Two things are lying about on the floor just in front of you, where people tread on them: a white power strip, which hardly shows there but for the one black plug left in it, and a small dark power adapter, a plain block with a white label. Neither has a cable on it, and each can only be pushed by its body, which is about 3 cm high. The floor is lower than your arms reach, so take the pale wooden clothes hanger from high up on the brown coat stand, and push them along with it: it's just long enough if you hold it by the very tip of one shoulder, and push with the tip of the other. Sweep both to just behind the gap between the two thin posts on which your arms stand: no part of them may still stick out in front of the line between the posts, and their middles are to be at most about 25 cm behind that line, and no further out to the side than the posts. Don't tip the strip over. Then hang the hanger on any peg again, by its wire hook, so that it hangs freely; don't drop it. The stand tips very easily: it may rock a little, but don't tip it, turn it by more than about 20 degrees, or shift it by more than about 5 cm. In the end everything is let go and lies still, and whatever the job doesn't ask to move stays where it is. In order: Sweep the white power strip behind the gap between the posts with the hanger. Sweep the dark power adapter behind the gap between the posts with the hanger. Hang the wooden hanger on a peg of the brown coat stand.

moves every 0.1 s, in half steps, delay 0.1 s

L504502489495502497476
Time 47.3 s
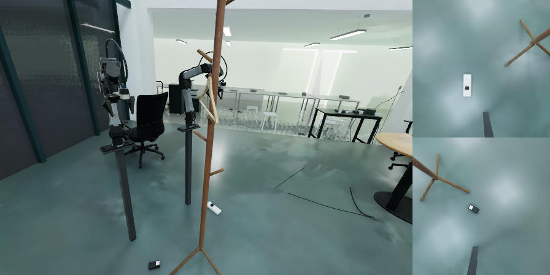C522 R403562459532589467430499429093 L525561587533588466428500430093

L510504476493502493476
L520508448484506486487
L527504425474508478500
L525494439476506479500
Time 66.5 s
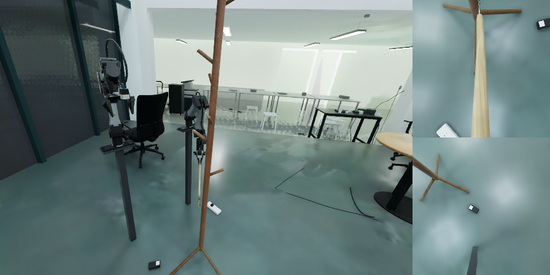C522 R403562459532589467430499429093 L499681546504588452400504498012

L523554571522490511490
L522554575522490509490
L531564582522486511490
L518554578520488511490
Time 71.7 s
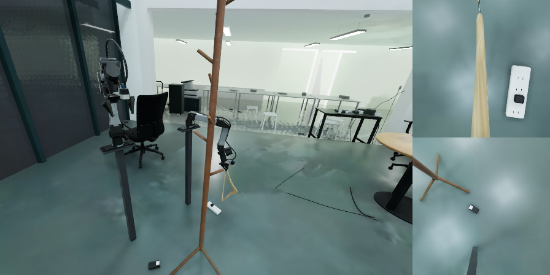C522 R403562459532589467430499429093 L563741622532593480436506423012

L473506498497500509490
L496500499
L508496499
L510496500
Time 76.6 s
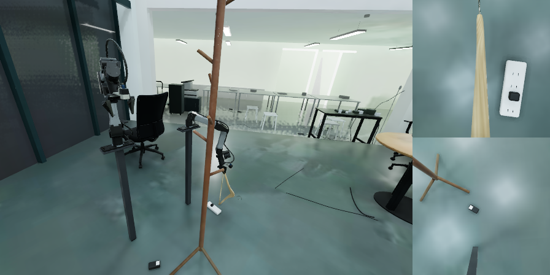C522 R403562459532589467430499429093 L559750622531593479436504423012

L490494473497500509490
L487494470495498509490
L486494466496498511490
L483494466496498511490
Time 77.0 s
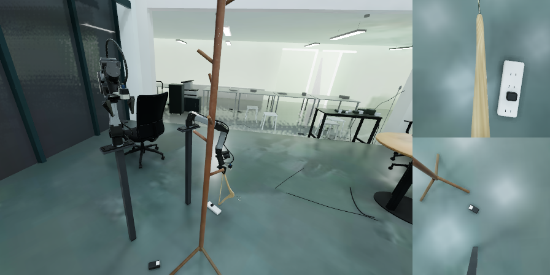C522 R403562459532589467430499429093 L558750620530593479436503423012

L483494468498498511490
L483494470498498511490
L483494472500498510490
L485496472500498510490
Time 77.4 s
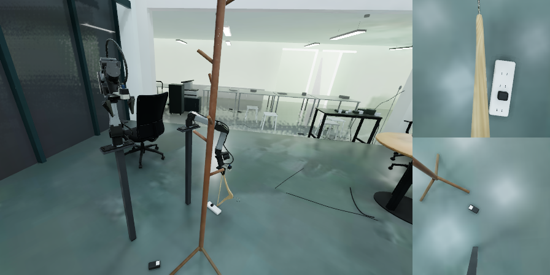C522 R403562459532589467430499429093 L556750617528593478436501423012

L483496472500498510490
L483496468502498510490
L478496465502498512490
L476498461502498512490
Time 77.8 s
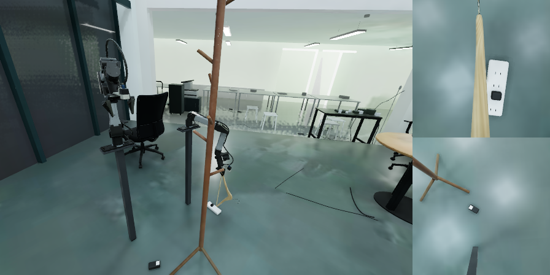C522 R403562459532589467430499429093 L554750613527594477436500423012

L473498460502496514490
L467498457501494516490
L462500451499494516490
L459500448497494517490
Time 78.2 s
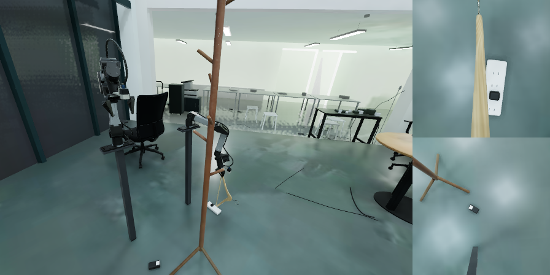C522 R403562459532589467430499429093 L554750608526594481435503424012

L453500447495494519490
L448502443493492521490
L446502442493492521490
L442502440495492521490
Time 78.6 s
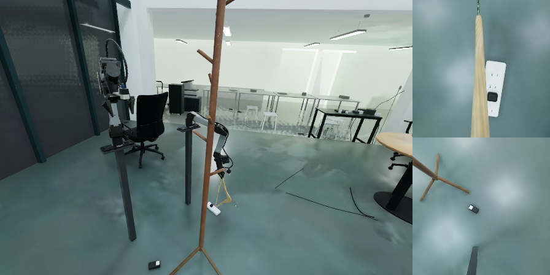C522 R403562459532589467430499429093 L552750602526595482435504424012

L438504441495492521490
L436504443495492521490
L435504448495492521490
L436504451497490521490
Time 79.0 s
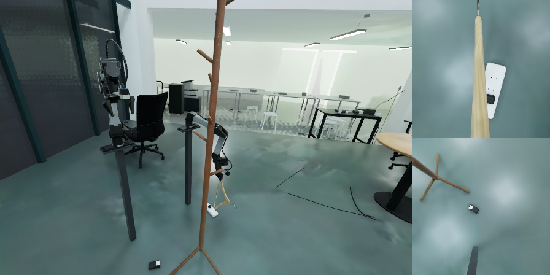C522 R403562459532589467430499429093 L548751594525595483434503425012

L436506455497490521490
L444504468497490521490
L450504478499492518490
L453504485499492518490
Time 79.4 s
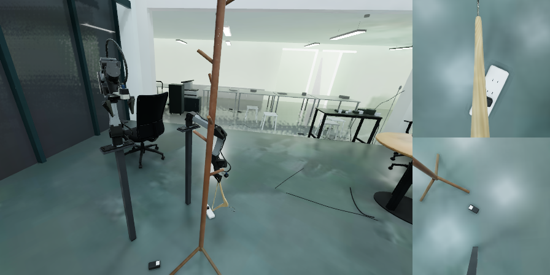C522 R403562459532589467430499429093 L544751588524596483435502424012

L463504496501494516490
L468502503501494516490
L473502510501494516490
L476502512501494516490
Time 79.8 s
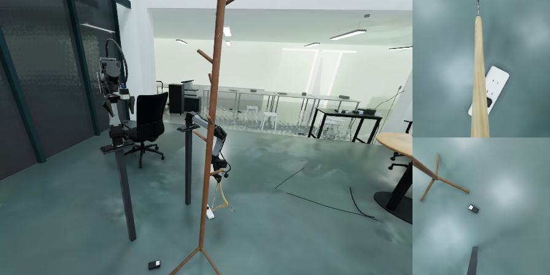C522 R403562459532589467430499429093 L544751587524596483435503424012

L478502516500496514490
L481500519500496514490
L481500519502498514490
L480500513502500514490
L477500510502500514490
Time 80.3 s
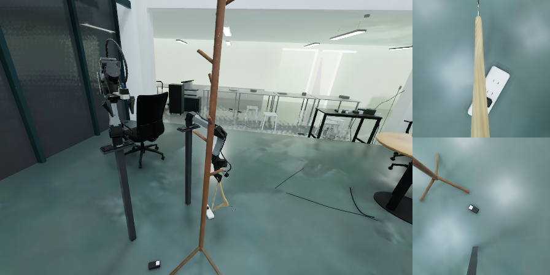C522 R403562459532589467430499429093 L544751589524596483437501422012

L475500508504500514490
L475500508504500514490
L475500508504500514490
L477500508504500514490
L477502508504500512490
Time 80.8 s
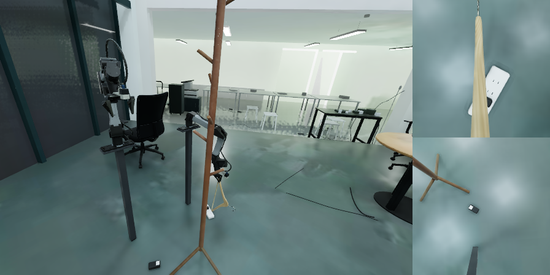C522 R403562459532589467430499429093 L545751589523596482437501423012

L477504508504500512490
L475506508502498510490
L475506508502498510490
L477508508502498510490
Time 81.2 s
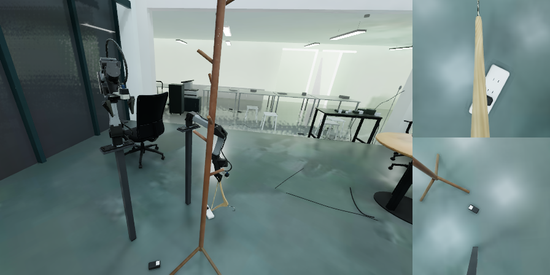C522 R403562459532589467430499429093 L545750589522596483436501423012

L479508507501498508490
L483506505501498506490
L486506504
L488504502
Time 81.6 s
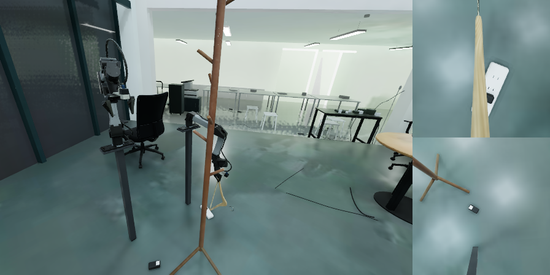C522 R403562459532589467430499429093 L543750590520597484437500423012

L490504502
L492504501
L496504499
hold
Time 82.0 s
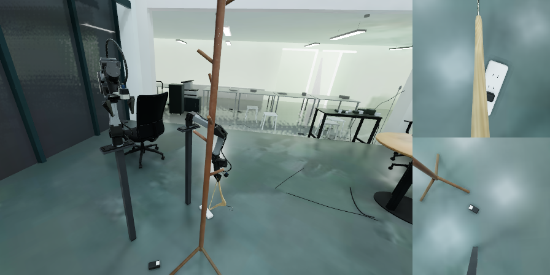C522 R403562459532589467430499429093 L542750590519597484437499422012

hold
L498504500500508500490
L498504500500516498490
L494504503500528498490
L493506505500538498490
L490506504500532498490
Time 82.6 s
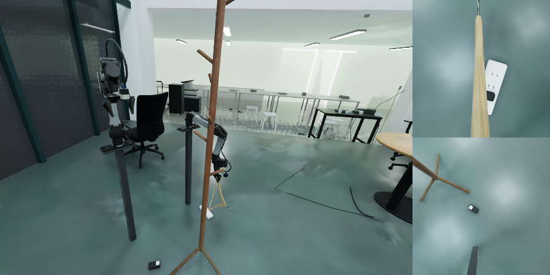C522 R403562459532589467430499429093 L542750590517597482432499426012

L488506500500524498490
L489506494500516498490
L486506490498510498490
L482506487498506500490
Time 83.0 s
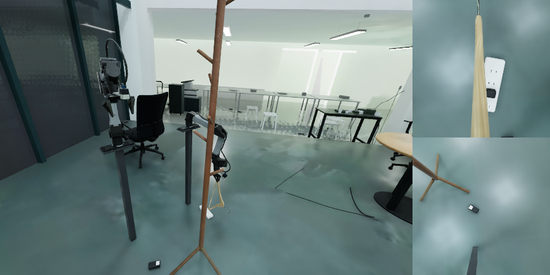C522 R403562459532589467430499429093 L540751590514597481426497433012

L475506482498506500490
L465508473498506502490
L458510466
L458510462499500504490
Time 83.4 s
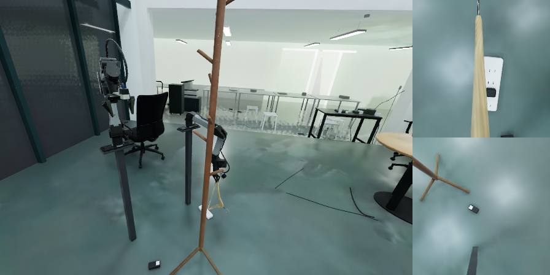C522 R403562459532589467430499429093 L538751588513597481424498435012

L459508460
L461506460499496504490
L461506458
L461506458
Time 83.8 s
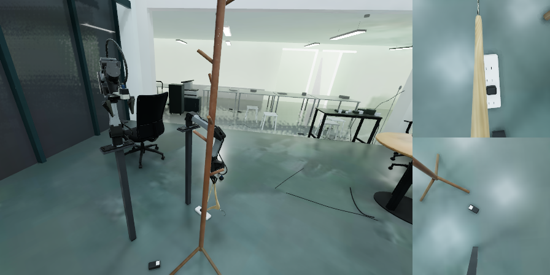C522 R403562459532589467430499429093 L531752582510598482423497436012

L461506456498496500490
L459506456
L460506454496496501490
L458504452494494501490
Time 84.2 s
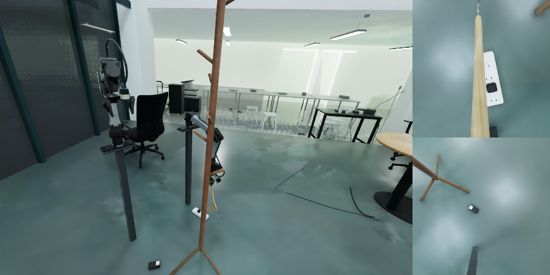C522 R403562459532589467430499429093 L525752577510598485423498437012

L456504450494494501490
L452504451492494501490
L456504450492494501490
L471502460490494502490
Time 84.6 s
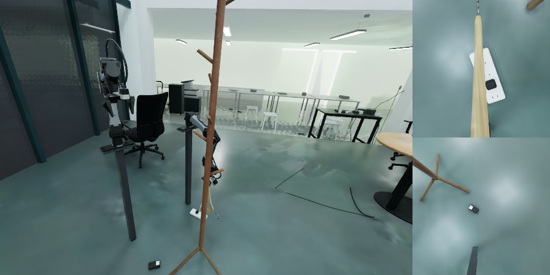C522 R403562459532589467430499429093 L517753573509599488422500437012

L482500464488494500490
L488500463488494498490
L499500470488496498490
L510498472486498498490
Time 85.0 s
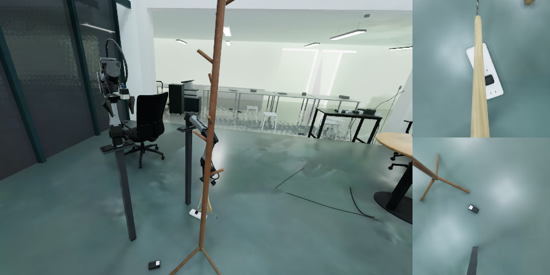C522 R403562459532589467430499429093 L514753572509599491423501436012

L521498478485498496490
L525498478485500496490
L529496479485500494490
L531496481485502494490
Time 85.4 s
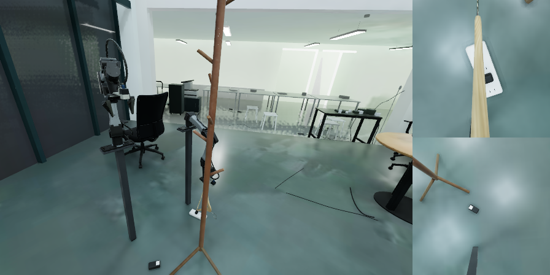C522 R403562459532589467430499429093 L514753572508599491425500434012

L533496481487504492490
L531496477487504492490
L528496473486506490490
L526496472488506490490
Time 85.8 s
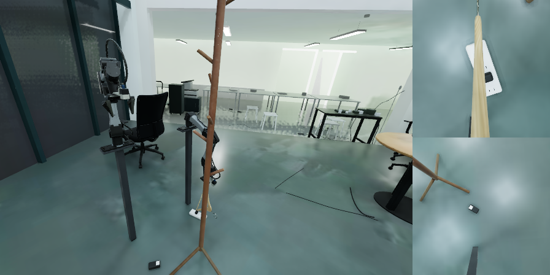C522 R403562459532589467430499429093 L515753574507599490425499433012

L526496472488504490490
L526496472488504490490
L528496471488504490490
L525496476488504490490
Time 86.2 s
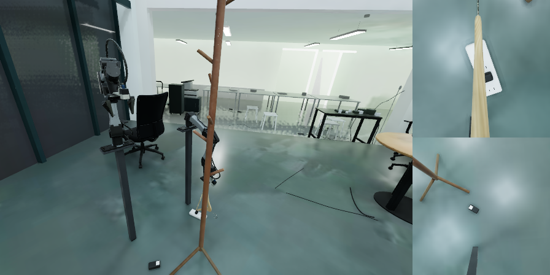C522 R403562459532589467430499429093 L515753574507599490425499434012

L521496478491502491490
L521496478491502491490
L523494478491500491490
L523494476491500491490
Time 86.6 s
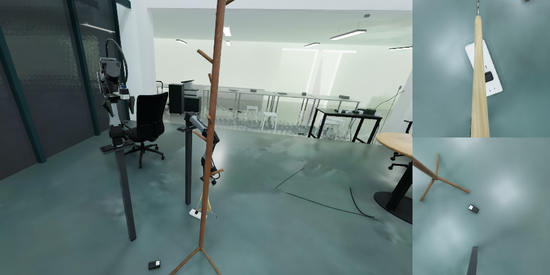C522 R403562459532589467430499429093 L514754574507599489424498435012

L523492476491500491490
L521492476493500493490
L521492478493500493490
L519492479493500493490
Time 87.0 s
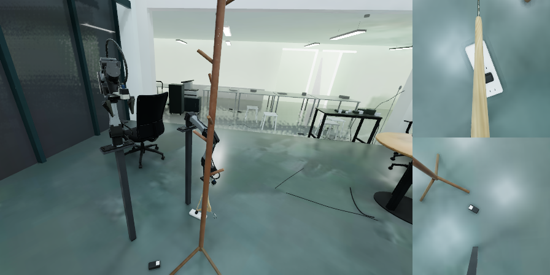C522 R403562459532589467430499429093 L515754574507599489424498435012

L519492479493498493490
L515494481495498495490
L514494486
L510496488
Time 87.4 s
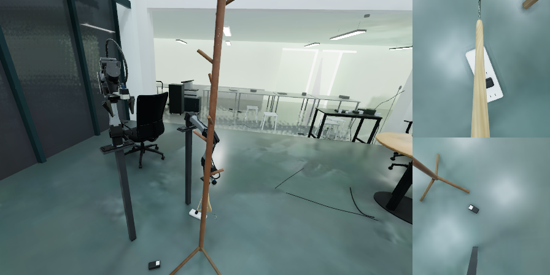C522 R403562459532589467430499429093 L516754573509599487424498436012

L509496491
L507496493
L505496495
L504496497
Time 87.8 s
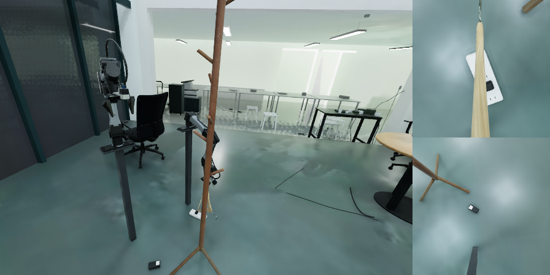C522 R403562459532589467430499429093 L517753572510599486424498435012

L504498497
L502498498
L502498498
hold
hold
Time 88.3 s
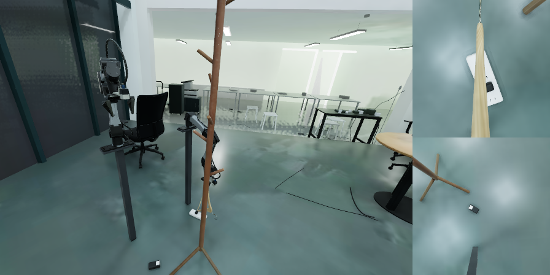C522 R403562459532589467430499429093 L517753572510598486424498435012

hold
L509498505500496500490
L517498507500494500490
L533498515498486498490
L546498523498480498490
L549498531500476498490
L546500535500476498490
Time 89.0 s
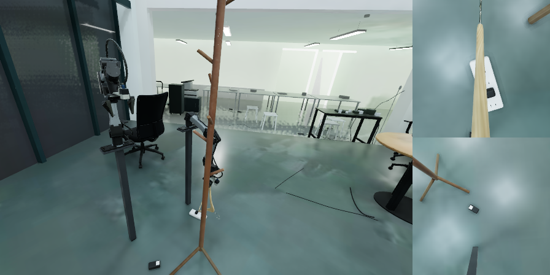C522 R403562459532589467430499429093 L523753573513598484430498429012

L535502539502478500490
L526506547504480501490
L504510538509486505490
L486512529511492506490
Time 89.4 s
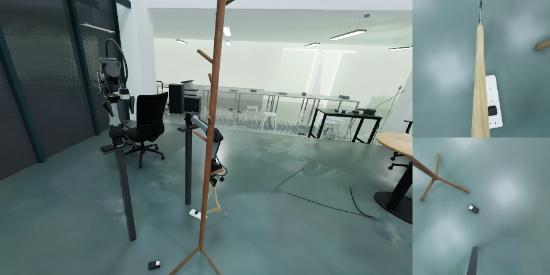C522 R403562459532589467430499429093 L532752574519596481439496421012

L467512519511496508490
L458514517513498508490
L453514508511500508490
L448512502511500508490
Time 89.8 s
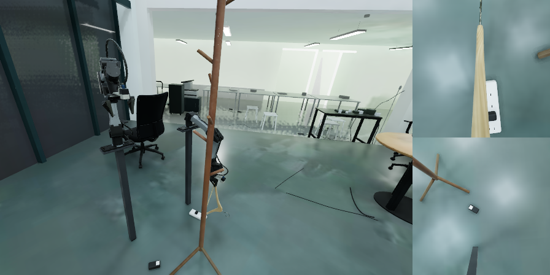C522 R403562459532589467430499429093 L533752573521596482442497419012

L445512497510500511490
L442512491508498511490
L439510485506498511490
L436510482504498514490
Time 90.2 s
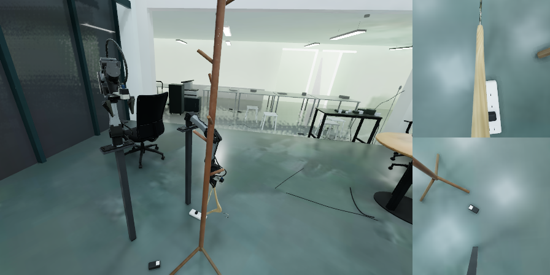C522 R403562459532589467430499429093 L530751569523596483441500419012

L434510482504498514490
L435510486504496512490
L438510490506496511490
L441510495506496511490
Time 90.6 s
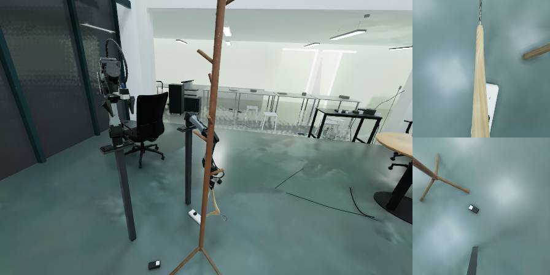C522 R403562459532589467430499429093 L525751562523595481440498420012

L453510508508496511490
L460510518509496509490
L465512524511496508490
L473512533513498508490
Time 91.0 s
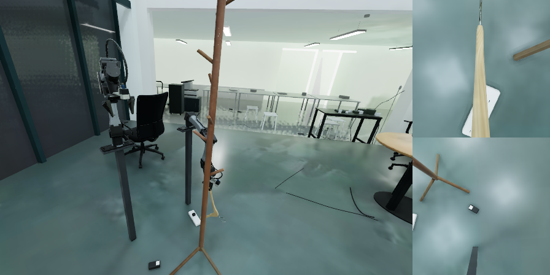C522 R403562459532589467430499429093 L522751558523595479441497419012

L478512540513500508490
L483512545513500508490
L485512549515500508490
L488512551515500508490
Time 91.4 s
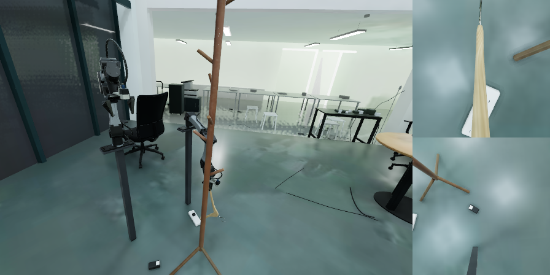C522 R403562459532589467430499429093 L522751558523595480442497419012

L490514554515502508490
L489514556517502507490
L484514555517504507490
L480514552519504507490
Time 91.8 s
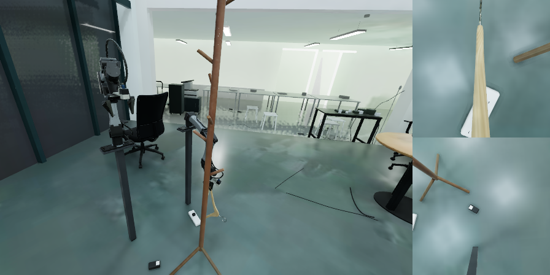C522 R403562459532589467430499429093 L524750559523595479443496418012

L478516550519504507490
L478516550519504505490
L476516552519504505490
L476516552519504507490
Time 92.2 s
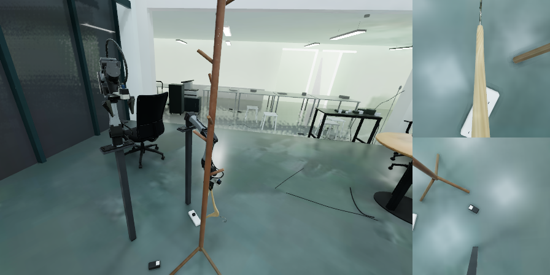C522 R403562459532589467430499429093 L524750559523595479443495418012

L478516550519504505490
L482514541517502505490
L487510530513502504490
L491508522508500501490
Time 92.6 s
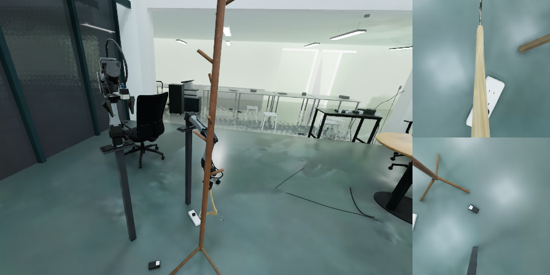C522 R403562459532589467430499429093 L522751562520597483441498419012

L497506517
L500504510
L499504508
L497504507
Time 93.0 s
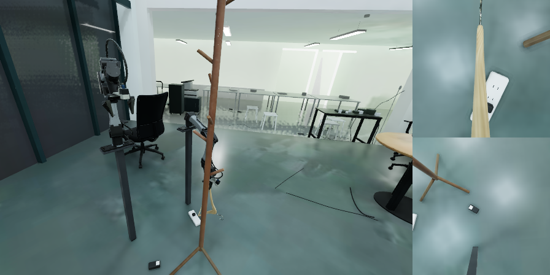C522 R403562459532589467430499429093 L521752564520597485441500419012

L497504505
L497504505
L497504505
L497504505
L497504505
L497504505
L497504505
L496504503
L496502503
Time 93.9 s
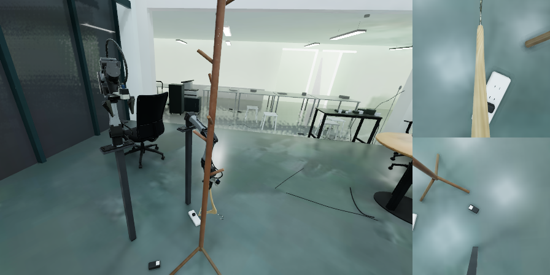C522 R403562459532589467430499429093 L521752564520597486441500419012

hold
hold
L501498496
hold
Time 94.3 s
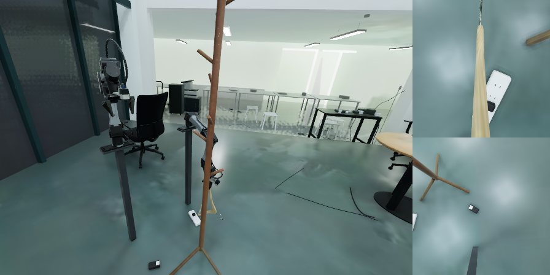C522 R403562459532589467430499429093 L521752565520597486441500419012

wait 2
L496500490500508500490
L493500483500516500490
L487500470500530498490
L481500456499542496490
L472500452498552498490
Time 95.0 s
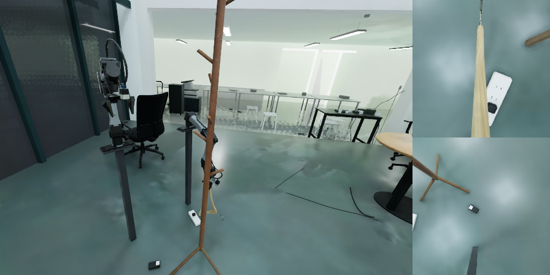C522 R403562459532589467430499429093 L521752564520597485437501422012

L468502452498558498490
L469502460498556500490
L470504464498554500490
L471502470498542502490
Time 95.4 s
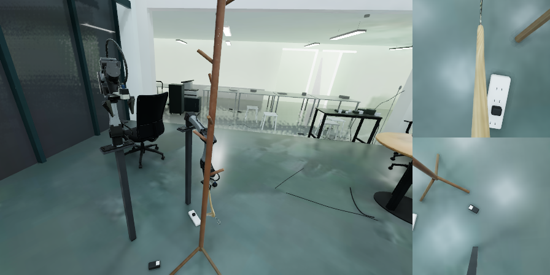C522 R403562459532589467430499429093 L519752558518596480421502439012

L470502476497530505490
L469502483497520507490
L468504487497512507490
L463504486497510509490
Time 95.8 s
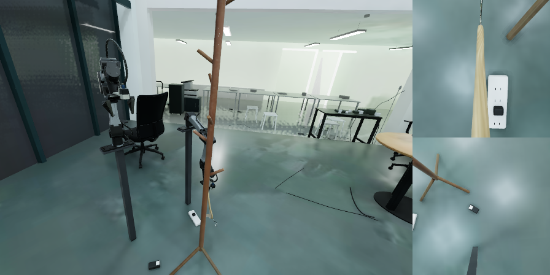C522 R403562459532589467430499429093 L517752556515596477414502449012

L459504486499508508490
L451504485499506508490
L447504486499504508490
L441506487499502508490
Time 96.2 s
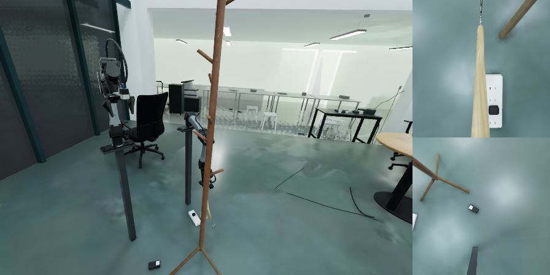C522 R403562459532589467430499429093 L512752554514596477413501452012

L443506485499502508490
L441506485499500508490
L435506484500498510490
L427506485498498512490
